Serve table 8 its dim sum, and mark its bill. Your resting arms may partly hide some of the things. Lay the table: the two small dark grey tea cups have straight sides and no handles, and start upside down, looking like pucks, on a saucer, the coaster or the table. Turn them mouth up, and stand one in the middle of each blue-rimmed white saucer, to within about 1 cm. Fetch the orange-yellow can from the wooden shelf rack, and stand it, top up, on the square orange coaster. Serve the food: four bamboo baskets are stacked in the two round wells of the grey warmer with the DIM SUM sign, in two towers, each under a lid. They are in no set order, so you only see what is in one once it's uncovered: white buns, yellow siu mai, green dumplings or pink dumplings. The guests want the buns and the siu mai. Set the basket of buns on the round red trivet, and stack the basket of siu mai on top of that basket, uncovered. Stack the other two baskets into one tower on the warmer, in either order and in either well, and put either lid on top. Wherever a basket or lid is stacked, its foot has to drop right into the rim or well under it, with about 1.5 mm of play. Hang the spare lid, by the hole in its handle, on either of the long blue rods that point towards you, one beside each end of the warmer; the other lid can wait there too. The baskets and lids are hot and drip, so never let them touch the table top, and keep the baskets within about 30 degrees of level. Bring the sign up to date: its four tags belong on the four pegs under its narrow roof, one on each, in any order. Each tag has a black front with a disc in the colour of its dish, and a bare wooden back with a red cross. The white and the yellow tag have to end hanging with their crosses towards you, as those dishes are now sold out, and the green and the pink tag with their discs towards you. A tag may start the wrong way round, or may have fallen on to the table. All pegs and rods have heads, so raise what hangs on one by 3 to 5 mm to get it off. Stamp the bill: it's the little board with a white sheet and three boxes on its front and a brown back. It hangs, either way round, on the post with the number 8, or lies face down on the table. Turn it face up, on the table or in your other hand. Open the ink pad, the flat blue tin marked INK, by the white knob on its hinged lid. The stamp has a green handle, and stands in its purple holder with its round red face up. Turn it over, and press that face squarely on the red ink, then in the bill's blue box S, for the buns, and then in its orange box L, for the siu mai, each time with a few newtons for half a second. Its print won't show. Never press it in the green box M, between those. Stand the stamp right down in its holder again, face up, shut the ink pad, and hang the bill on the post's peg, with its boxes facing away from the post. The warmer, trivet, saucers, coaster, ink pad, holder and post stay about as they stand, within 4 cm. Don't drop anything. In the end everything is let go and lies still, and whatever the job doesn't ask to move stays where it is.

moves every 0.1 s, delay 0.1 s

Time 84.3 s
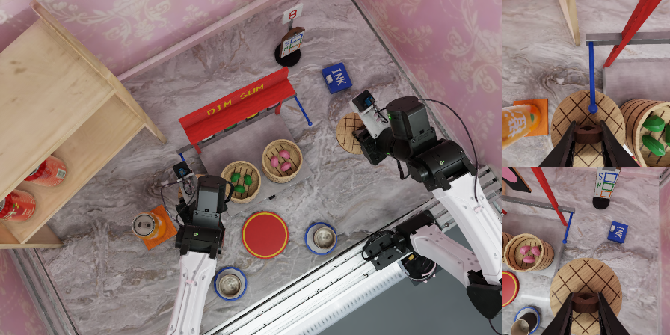C580 R562735311465583544579500562030 L468759279474583549589501545030

L499497500
L499497500
L499497504503499501490
L498498507504499502490
L499498510505500503490
L500500511506500503490
L500502512506500503490
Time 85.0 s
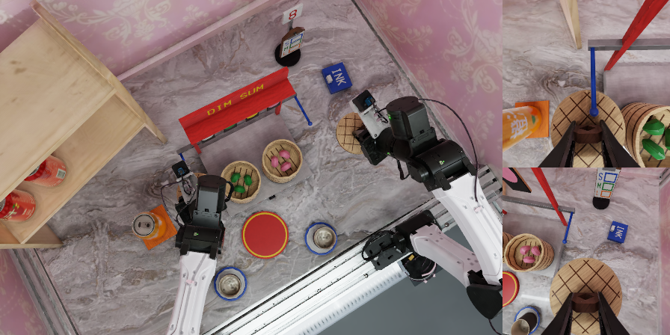C580 R562735311465583544579500562030 L467757281472581552589500547030

L501505511505500503490
L500507507503501502490
L501508503
L501508501
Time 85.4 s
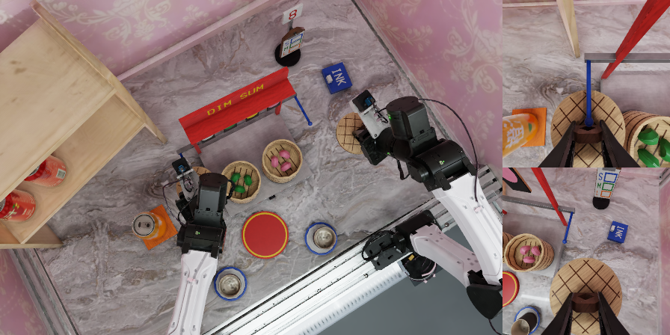C580 R562735311465583544579500562030 L467757283471578555588499547030

L501507500
L501507500
L501507500
L501507500
L501507500
L500506500
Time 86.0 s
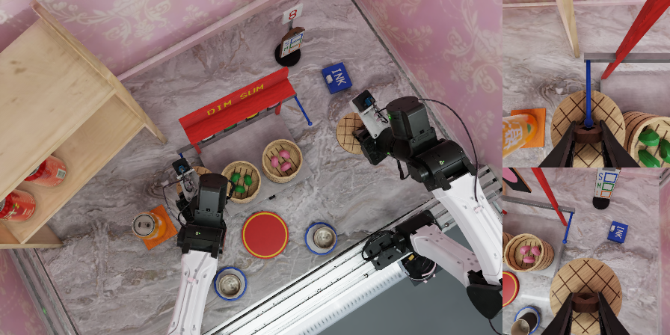C580 R562735311465583544579500562030 L467758284471578556588499547030

L501504500
L501502500
hold
hold
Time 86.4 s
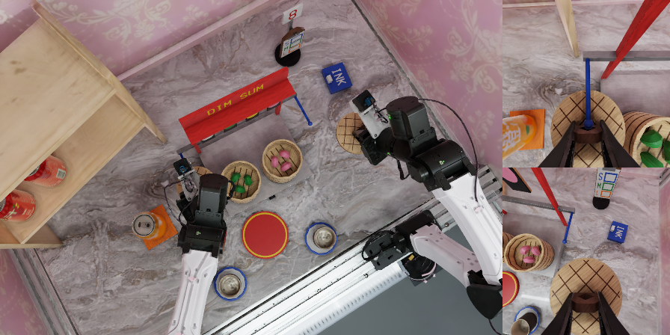C580 R562735311465583544579500562030 L468758284471578556589500546030

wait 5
L498500502
L497498504500499500490
L496496506
L495493509502498500490
L494490510503498500490
L494490513504498499490
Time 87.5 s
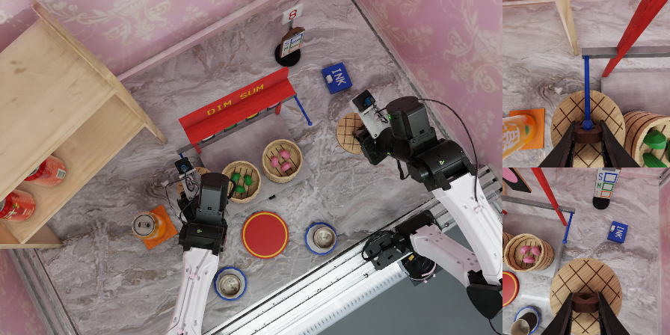C580 R562735311465583544579500562030 L468760284471579554589501546030

L494490516505498499490
L493490517506497499490
L500500500500500500490
hold
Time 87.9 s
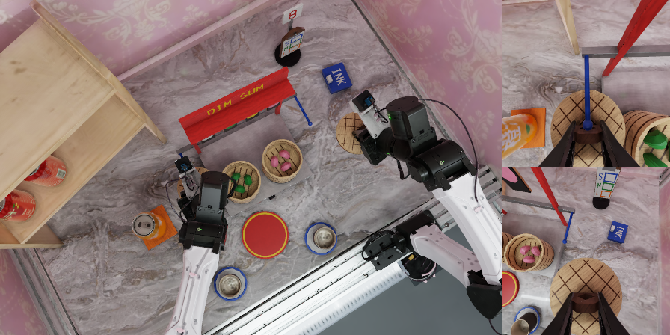C580 R562735311465583544579500562030 L468760284471579553589502546030

hold
L497500501
L496498503
L495497505502499500490
L495495508503498500490
L495493510504498499490
L494492512505498499490
L493491515505497499490
L492491517506497499490
L492491518506497499490
L490490520508496498490
L489489523509495498490
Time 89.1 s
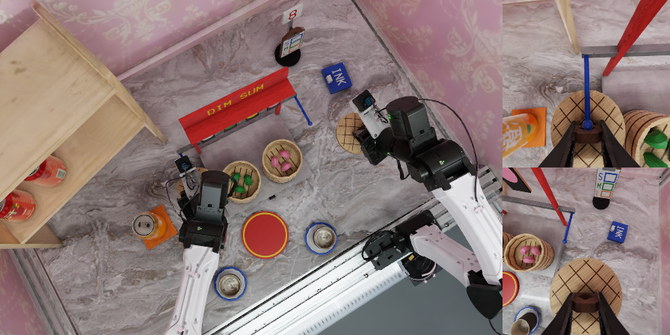C580 R562735311465583544579500562030 L468760284471580552589503545030

L489489523509495498490
L490492521508496498490
L500500500500500500490
hold
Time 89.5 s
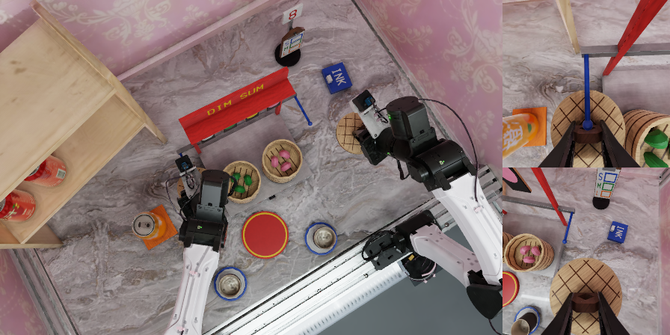C580 R562735311465583544579500562030 L468760284470580552589504545030

hold
L498500501
L500500496
L504500490
L507500485
L508497482
L506487492504499499490
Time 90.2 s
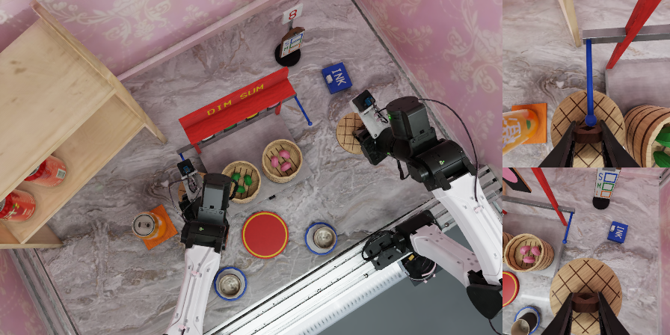C580 R562735311465583544579500562030 L469764280470582549589506545030

L501481501507499498490
L497481507508498498490
L496483509507499498490
L496484509507499498490
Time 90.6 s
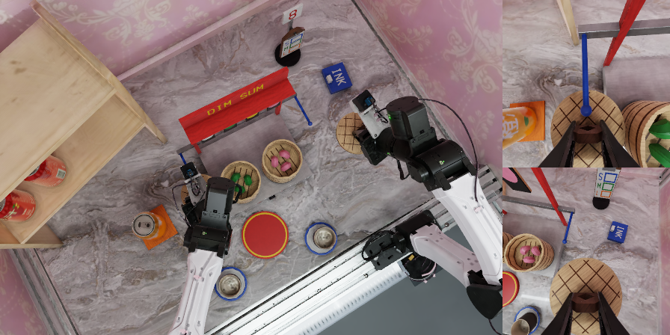C580 R562735311465583544579500562030 L470762280470580552589504545030

L494484509507499498490
L495485507506499498490
L497487505504500498490
L499488503503500498490
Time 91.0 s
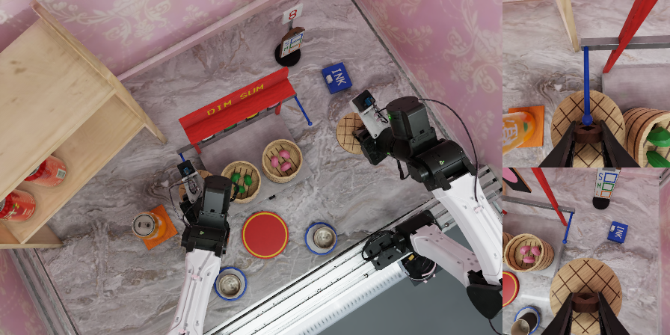C580 R562735311465583544579500562030 L468761282470578554589502546030

L499489502503501498490
L500489502503500498490
L500489502502500498490
L500489501
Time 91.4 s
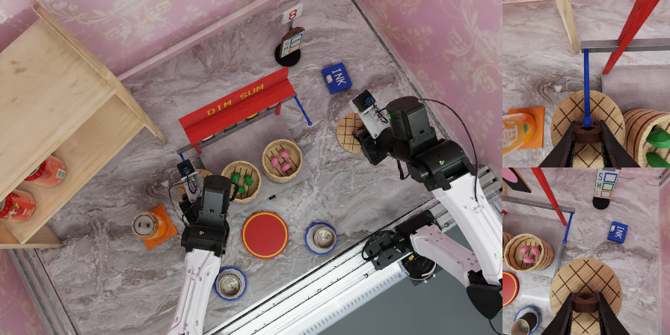C580 R562735311465583544579500562030 L468761283470578555589502546030

L500489501
L500489501
L500490501
L500489501
L500490501
L500490501
L500489501
L500489501
L500490501
L501490501
L500490501
L500489501
L501489501
L501490501
L501490501
L501490501
L501489501
L501489501
L500489501
L500489502
L500489502503500499490
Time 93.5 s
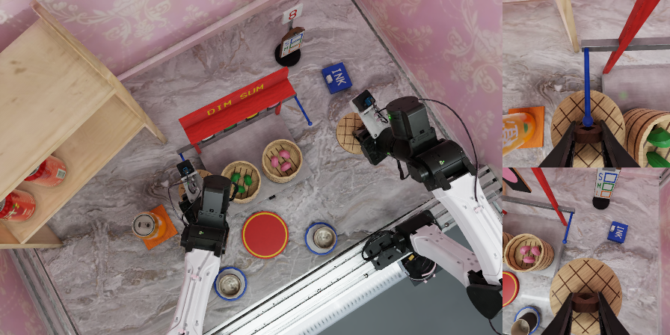C580 R562735311465583544579500562030 L468761282470579554589502546030

L500482503503500499490
L500475504503500499490
L500476504503500499490
L500480502
L498494499
L497505497
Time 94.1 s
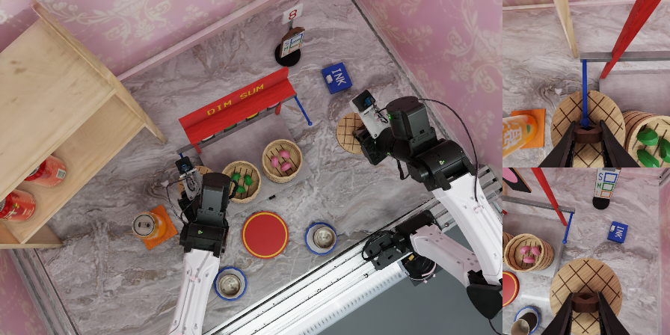C580 R562735311465583544579500562030 L468757284471578556589501546030

L498505498
L499504498
hold
L500498501
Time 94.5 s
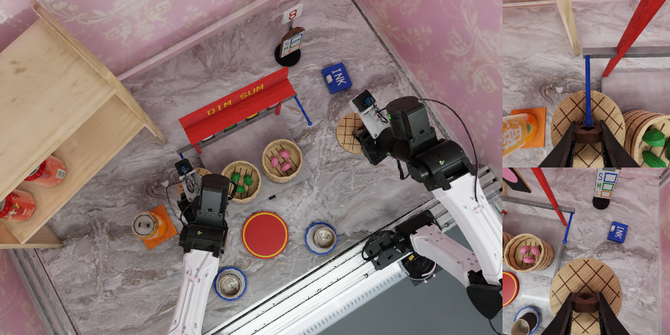C580 R562735311465583544579500562030 L468759283470578555589501546030

hold
hold
hold
hold
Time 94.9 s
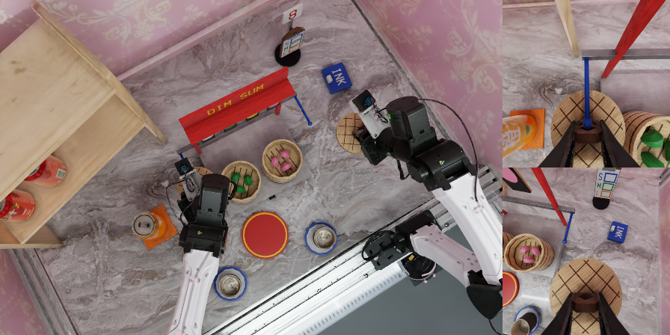C580 R562735311465583544579500562030 L468759284471578556589500546030

hold
L500498499
L500497500
L500497500
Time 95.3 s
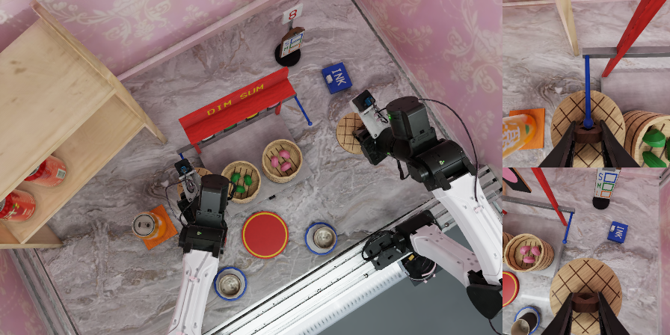C580 R562735311465583544579500562030 L468759283471578556589500546030

L500497500
L499498503
L498499506
L497499509501499500490
L498499510
L498499512
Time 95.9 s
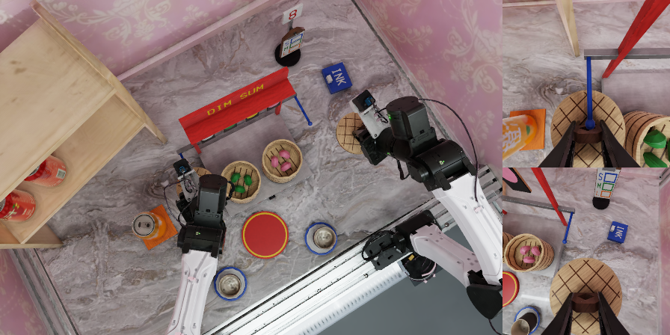C580 R562735311465583544579500562030 L467759283471578556589500546030

L496500514500498500490
L496503514
L494503514500497501490
L495504512
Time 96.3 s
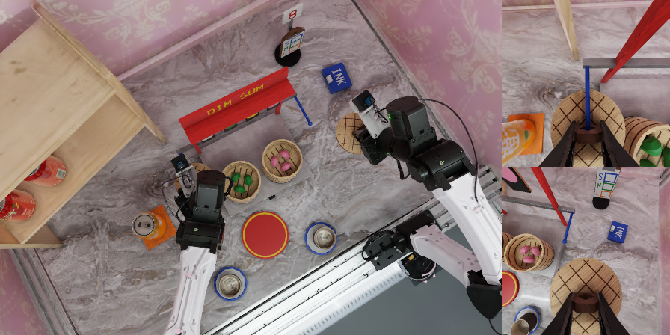C580 R562735311465583544579500562030 L466758286471577557588499547030

L495504512
L496503508
L497502503
L498502502
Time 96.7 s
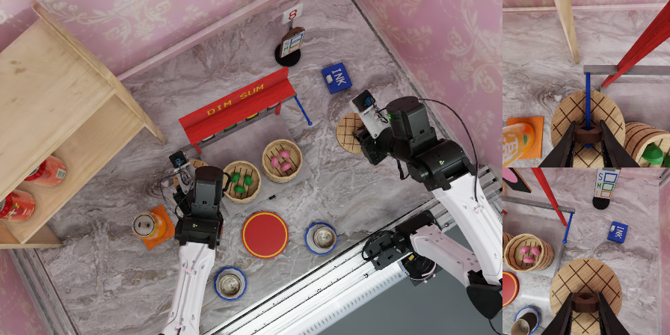C580 R562735311465583544579500562030 L465758288471577557588499547030

L499502502
L498502502
L499502502
L499502502
L498502502
L499502502
L499502502
L498502502
L498502502
L499502502
L499502502
L498502502
L498502502
L498502502
L499502502
L499502502
L498502502
L498502502
L499502502
L499502502
L498502502
L498502502
L499502502
L499502502
L498507499
L498513497497499501490
L498513497497499501514
L498511497498499501512
L498506501499499501509
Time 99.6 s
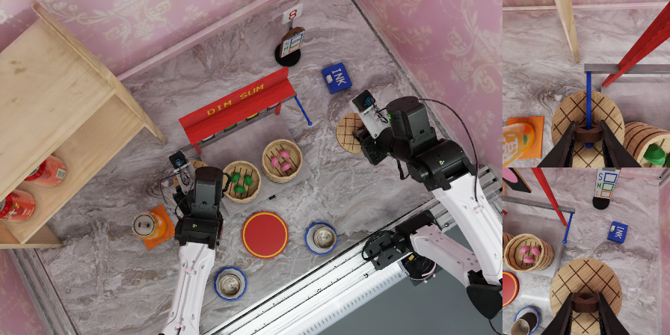C580 R562735311465583544579500562030 L465758288471577557588498547042

L499503502499499501500
L503492488
L507481473497499501500
L522477460494513501490
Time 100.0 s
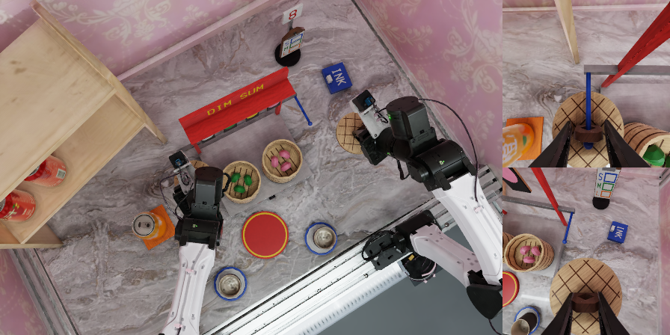C580 R562735311465583544579500562030 L465757287470577557588499548041

L535479452491526501490
L546490453488539501488
L550502458485546501493
L554507472484549502492
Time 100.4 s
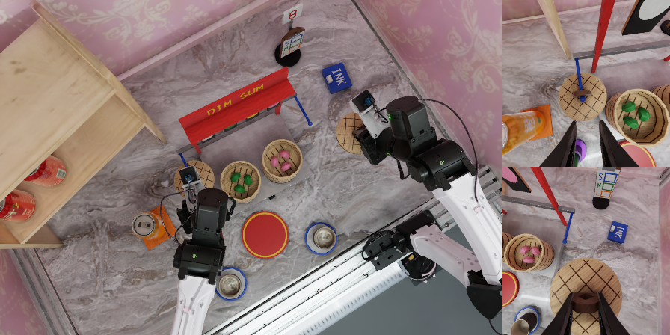C580 R562735311465583544579500562030 L475747275486578561598500522025

L558506484484551502495
L561502496485552501495
L562499506487552500500
L554513508488543501500
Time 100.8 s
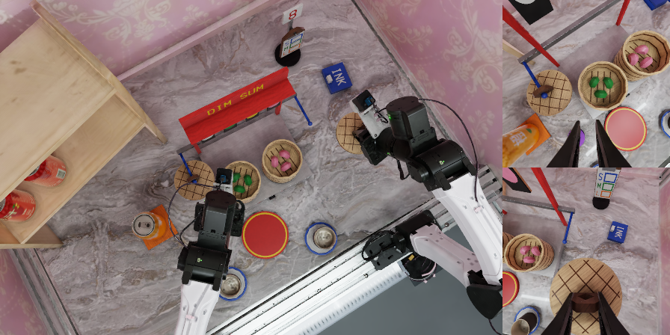C580 R562735311465583544579500562030 L490744275511584554597503475019

L546526506489535501500
L532530500491523500500
L521525498493514499500
L514517499496508499500
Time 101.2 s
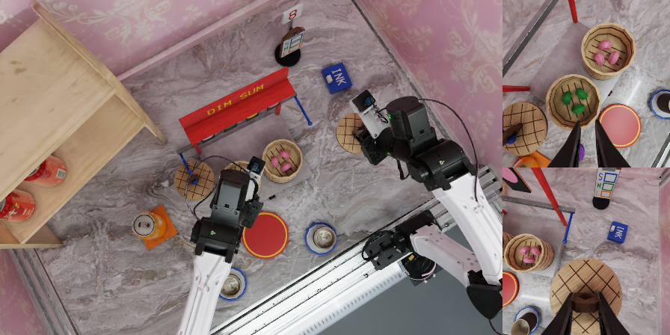C580 R562735311465583544579500562030 L499750278522587543587503451019

L513515500497505499500
L512515500496504499500
L511515499496503498500
L510513497496503498500
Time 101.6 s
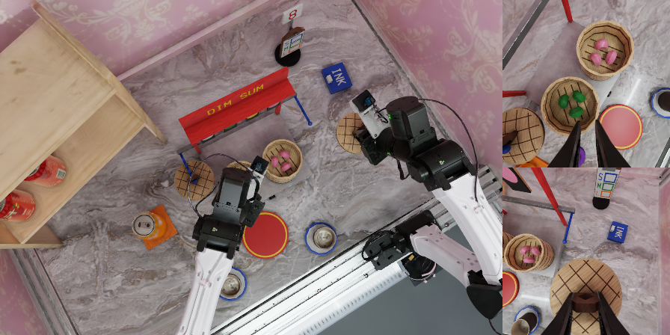C580 R562735311465583544579500562030 L500751279522587543586503449019

L510510497497503498500
L510511497496503499500
L509511496496503499500
L509511496496503499500
